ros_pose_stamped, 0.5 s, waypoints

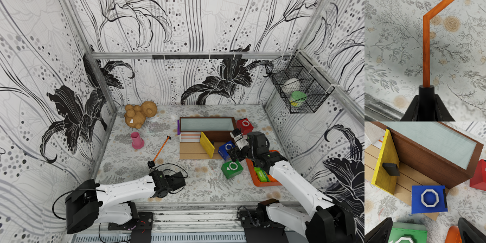R 299 -212 159, 66 24 -71, 46 -88 13, 88. L 147 189 79, 44 22 -87, 41 -91 -2, 17. Camera -146 69 908, 64 -1 -77, -2 -100 0
right_pose: {position: {x: 0.2993, y: -0.2125, z: 0.1586}, orientation: {x: -0.891, y: -0.244, z: -0.381, w: 0.033}}
right_gripper: {position: 0.0879}
left_pose: {position: {x: 0.1473, y: 0.1889, z: 0.0793}, orientation: {x: -0.946, y: -0.200, z: -0.247, w: 0.062}}
left_gripper: {position: 0.0166}

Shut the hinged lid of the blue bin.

right_pose: {position: {x: 0.2696, y: -0.2023, z: 0.1577}, orientation: {x: -0.813, y: -0.463, z: -0.327, w: 0.132}}
right_gripper: {position: 0.0887}
left_pose: {position: {x: 0.1473, y: 0.1881, z: 0.0791}, orientation: {x: -0.947, y: -0.199, z: -0.245, w: 0.062}}
left_gripper: {position: 0.0000}
